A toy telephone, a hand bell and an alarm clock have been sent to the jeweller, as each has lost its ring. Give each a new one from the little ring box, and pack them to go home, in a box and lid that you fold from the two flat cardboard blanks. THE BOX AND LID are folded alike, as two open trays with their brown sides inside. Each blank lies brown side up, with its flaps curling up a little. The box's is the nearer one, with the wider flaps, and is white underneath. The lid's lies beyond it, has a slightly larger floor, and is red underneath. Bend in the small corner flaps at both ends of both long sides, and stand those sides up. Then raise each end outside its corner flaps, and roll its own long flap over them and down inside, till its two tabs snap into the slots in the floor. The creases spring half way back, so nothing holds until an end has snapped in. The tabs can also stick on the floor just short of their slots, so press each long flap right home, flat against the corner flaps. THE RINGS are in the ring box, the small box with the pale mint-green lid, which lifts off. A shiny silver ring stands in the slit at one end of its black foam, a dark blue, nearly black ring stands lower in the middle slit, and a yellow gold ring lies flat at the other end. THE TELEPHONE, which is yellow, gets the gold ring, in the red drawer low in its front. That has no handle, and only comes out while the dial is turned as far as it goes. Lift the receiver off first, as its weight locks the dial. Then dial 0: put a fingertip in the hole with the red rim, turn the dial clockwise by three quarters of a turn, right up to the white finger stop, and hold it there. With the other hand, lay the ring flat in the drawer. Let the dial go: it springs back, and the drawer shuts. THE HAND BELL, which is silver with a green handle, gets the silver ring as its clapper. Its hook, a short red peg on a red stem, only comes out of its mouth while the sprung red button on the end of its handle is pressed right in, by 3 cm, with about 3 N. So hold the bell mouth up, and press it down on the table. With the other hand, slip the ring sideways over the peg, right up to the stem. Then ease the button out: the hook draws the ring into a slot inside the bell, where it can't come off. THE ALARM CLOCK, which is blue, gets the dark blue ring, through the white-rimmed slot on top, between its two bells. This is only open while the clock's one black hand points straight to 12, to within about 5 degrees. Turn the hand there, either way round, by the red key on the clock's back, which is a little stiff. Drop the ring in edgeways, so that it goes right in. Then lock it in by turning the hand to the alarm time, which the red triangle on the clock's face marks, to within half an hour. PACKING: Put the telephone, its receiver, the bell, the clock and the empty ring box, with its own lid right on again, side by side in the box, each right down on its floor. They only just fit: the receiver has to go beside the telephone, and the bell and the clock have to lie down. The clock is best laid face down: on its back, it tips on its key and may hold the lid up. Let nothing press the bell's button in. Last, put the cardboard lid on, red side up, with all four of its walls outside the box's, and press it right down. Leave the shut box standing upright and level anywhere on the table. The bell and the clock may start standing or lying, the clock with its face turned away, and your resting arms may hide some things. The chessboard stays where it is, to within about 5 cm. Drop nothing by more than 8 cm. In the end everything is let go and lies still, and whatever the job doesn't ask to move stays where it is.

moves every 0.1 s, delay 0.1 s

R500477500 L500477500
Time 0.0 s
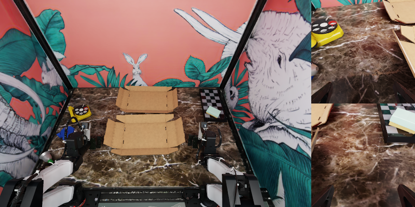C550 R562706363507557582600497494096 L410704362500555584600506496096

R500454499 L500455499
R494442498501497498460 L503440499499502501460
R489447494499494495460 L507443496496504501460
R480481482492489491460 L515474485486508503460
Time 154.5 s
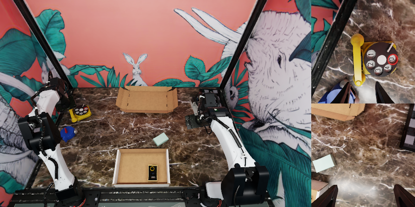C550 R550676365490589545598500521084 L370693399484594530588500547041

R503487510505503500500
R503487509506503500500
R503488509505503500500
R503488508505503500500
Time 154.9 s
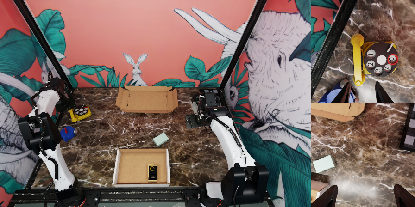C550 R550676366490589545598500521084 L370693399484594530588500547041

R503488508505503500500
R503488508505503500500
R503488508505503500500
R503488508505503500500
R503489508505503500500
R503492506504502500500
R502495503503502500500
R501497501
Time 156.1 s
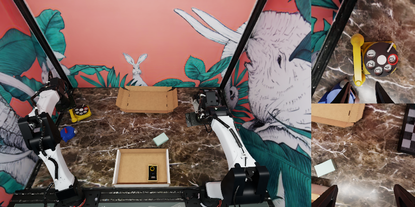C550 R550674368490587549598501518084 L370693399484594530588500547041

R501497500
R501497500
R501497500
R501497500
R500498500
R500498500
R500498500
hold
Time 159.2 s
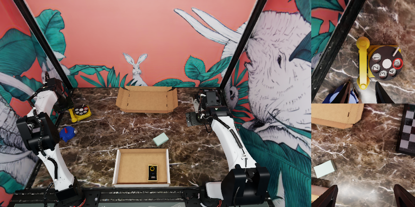C550 R550673368491586550598500518084 L366694399483594531586500550041

L497523506
L497521507
L498517505
L498516503
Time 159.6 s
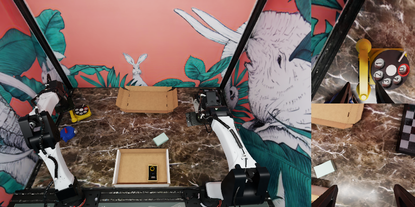C550 R550673368491586550598500518084 L365700401483594530586500551041

L499515503
L499516503
L499517503
L499517502
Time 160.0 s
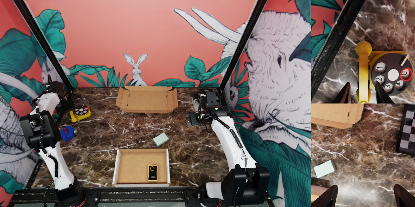C550 R550673368491586550598500518084 L364702402482593531586500551041

L499516502
L499513501
L500511500
L501509499
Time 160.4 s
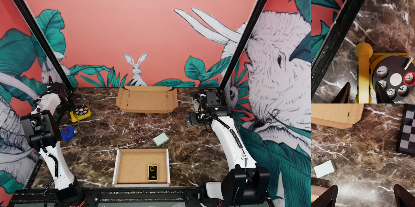C550 R550673368491586550598500518084 L364704403482593531586500551041

L501509499
L501508499
L501508499
L501508499
L501508499
L501508499
L501508499
L501506499
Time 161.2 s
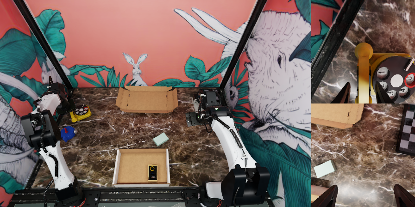C550 R550673368491586550598500518084 L364705403482594531586500551041

L501504499
L501503500
L501502500
hold
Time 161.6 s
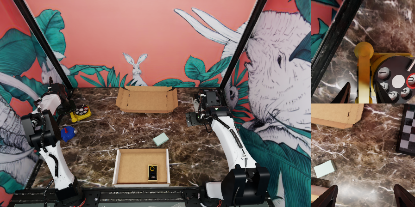C550 R550673368491586550598500518084 L364706403483594530586500551041

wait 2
L501501500499500500460
L501501500499500500460
L500500500500500500480
L500500499499500500485
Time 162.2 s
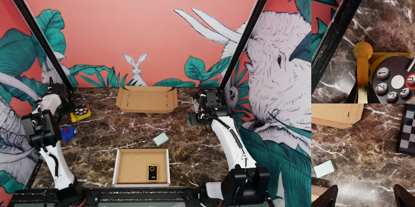C550 R550673368491586550598500518084 L364706403483594530586499551016

L500500500499500500485
L500500499499500500485
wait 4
L500486499
L500472499
L502453497
L505439494501502501490
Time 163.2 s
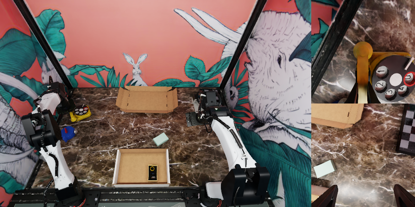C550 R550673368491586550598500518084 L364705403483594529586500551016

L517451482500505500490
L529467471499509500490
L535475465499511500490
L540478467501514500490
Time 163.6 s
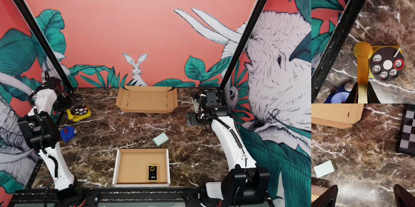C550 R550673368491586550598500518084 L366694398484595527587501549016

L540478473504515501490
L540481474505515501490
L529481485507512501490
L529481486507513501490
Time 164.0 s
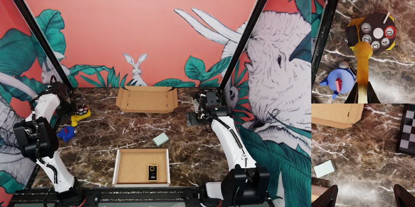C550 R550673368491586550598500518084 L378693386488596524593502537016

L530482485507514501490
L536484477506516501490
L531483483507514500490
L530483484507514500490
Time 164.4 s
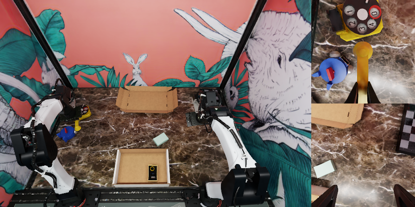C550 R550673368491586550598500518084 L387692379492596525597502526016

L531485483507515500490
L537488477506517500490
L531487482506515500490
L530486482506515500490
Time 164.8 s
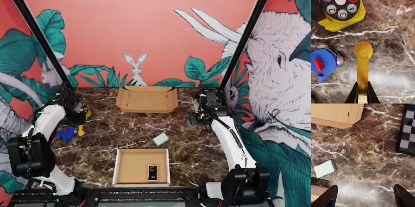C550 R550673368491586550598500518084 L397691372496596527599501513016

L531488480506516499490
L537490474505518499490
L529489481505514499490
L529489481505515499490
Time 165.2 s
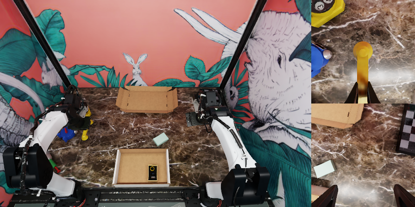C550 R550673368491586550598500518084 L406690365500596528600501498016

L531492477504518499490
L531494475503518499490
L533492473503520498490
L534492472503521498490
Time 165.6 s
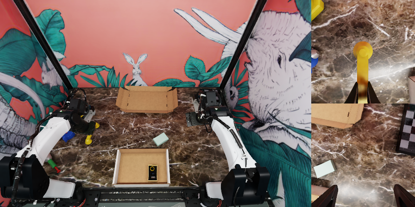C550 R550673368491586550598500518084 L414690359504596529598501482016

L532494473503519498490
L533494470502520498490
L533494469502521498490
L530495472502519498490
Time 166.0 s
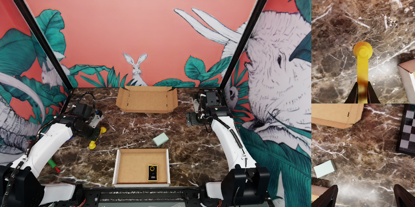C550 R550673368491586550598500518084 L424689351510595528593501464016

L531495471502521498490
L532496469502523498490
L536496466502527498490
L537496464502528498490
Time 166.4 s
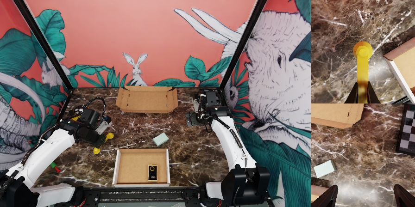C550 R550673368491586550598500518084 L434689343516595526583501445016

L536496464502528498490
L535496464501528498490
L534497464501527497490
L534496465501527497490
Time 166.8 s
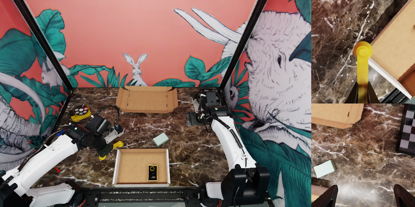C550 R550673368491586550598500518084 L446689333523595520564501423016

L523496474501519497490
L524496474501519497490
L527496472501521497490
L524496476501518497490
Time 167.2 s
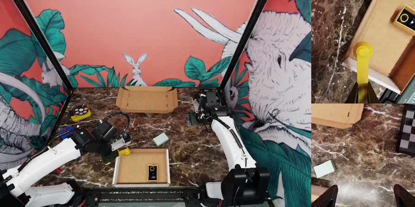C550 R550673368491586550598500518084 L454689325527595514546501411016

L526496475501519497490
L529494475501520496490
L527493479501518495490
L528491481502518494490
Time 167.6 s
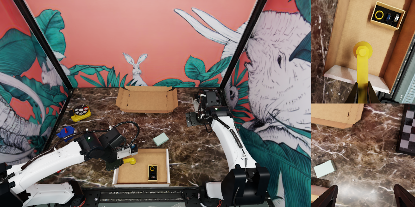C550 R550673368491586550598500518084 L461690316527596507527500404016

L527489483502516494490
L528489482502517494490
L525489485502514493490
L519494490501510493490
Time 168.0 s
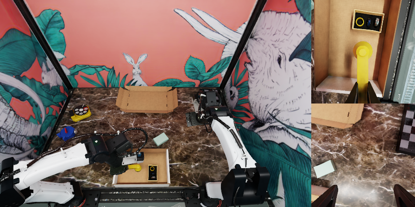C550 R550673368491586550598500518084 L467690312528596503513500401016

L516498492501508494490
L514500493501507494490
L513502493501506495490
L510503493500506495490
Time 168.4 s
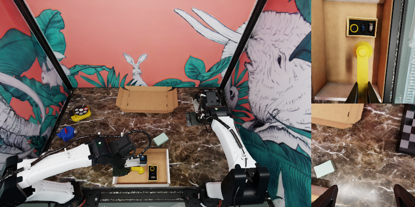C550 R550673368491586550598500518084 L471691310530595502505500400016

L509505492500506496490
L509505492500506496490
L509504492500505496490
L507501493500504495490
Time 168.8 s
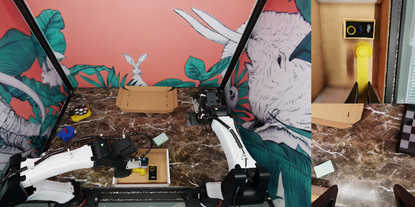C550 R550673368491586550598500518084 L472693309530595501503500400016

L506499494500504496490
L505497495500503496490
L505496495500503496490
L505496495500503496490
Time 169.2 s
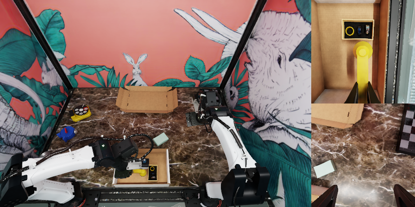C550 R550673368491586550598500518084 L473694308530595501502501400016

L505496495500503496490
L505496495500503496490
L504496496499503496490
L502497497500502497490
L501497498
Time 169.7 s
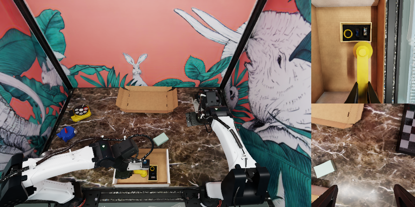C550 R550673368491586550598500518084 L474694308532595500499500400016

L500497499
L500497499
L500496499
L500497500
